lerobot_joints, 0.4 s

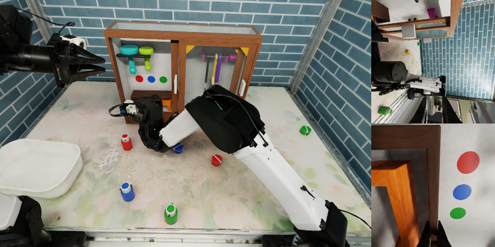R joints 52 148 93 54 52 -90, 480 94 102, 100 0 -1, 1 2 100, 8. L joints 9 81 72 -53 78 -25, 302 187 315, 25 -95 -19, -2 -20 98, 21. Camera -118 -12 522, 74 -2 -68, 1 -100 3
{"right_j1.pos": 52.0, "right_j2.pos": 148.3, "right_j3.pos": 93.1, "right_j4.pos": 54.4, "right_j5.pos": 51.9, "right_j6.pos": -90.3, "right_grip.pos": 9, "left_j1.pos": 9.5, "left_j2.pos": 81.2, "left_j3.pos": 71.9, "left_j4.pos": -52.8, "left_j5.pos": 77.8, "left_j6.pos": -24.5, "left_grip.pos": 23}

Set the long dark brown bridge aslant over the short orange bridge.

{"right_j1.pos": 52.6, "right_j2.pos": 148.4, "right_j3.pos": 92.5, "right_j4.pos": 54.5, "right_j5.pos": 53.2, "right_j6.pos": -89.8, "right_grip.pos": 0, "left_j1.pos": 9.5, "left_j2.pos": 81.2, "left_j3.pos": 71.9, "left_j4.pos": -52.8, "left_j5.pos": 77.8, "left_j6.pos": -24.5, "left_grip.pos": 23}
